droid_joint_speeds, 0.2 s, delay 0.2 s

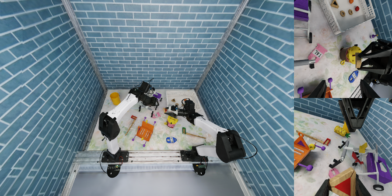R joints 12 75 39 5 -54 -48, 302 -100 187, 32 90 -30, 91 -21 36, 41. L joints -33 102 101 -55 27 -19, 330 -2 241, 16 -65 -74, -43 -72 54, 55. Camera -138 74 864, 65 -1 -76, -1 -100 1

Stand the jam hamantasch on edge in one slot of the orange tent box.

[0.00, 0.00, 0.00, 0.00, 0.00, 0.00, 0.66, -0.05, 0.21, 0.28, -0.15, 0.10, -0.01, 0.51]
